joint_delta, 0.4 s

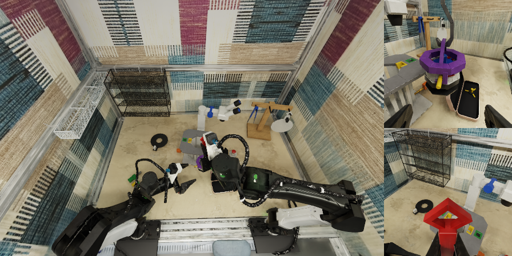R joints 72 72 66 -14 49 13, 233 3 350, 90 36 -24, 38 -92 4, 14. L joints -33 62 5 54 33 1, 198 67 179, 40 -91 -4, -91 -40 2, 80. Camera -112 56 884, 63 -1 -77, -3 -100 -1

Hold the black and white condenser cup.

R503486501515472494486 L498509497540474494501
